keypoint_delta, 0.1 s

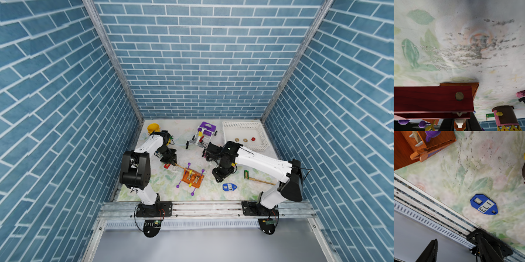R 142 706 264, -3 99 -13, 80 11 59, 50. L -136 776 384, 37 91 -18, 45 -1 89, 15. Camera 864, 1 76 65, 100 -1 0

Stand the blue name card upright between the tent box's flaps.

R519522485521505491504499524 L500500500494500487507500513
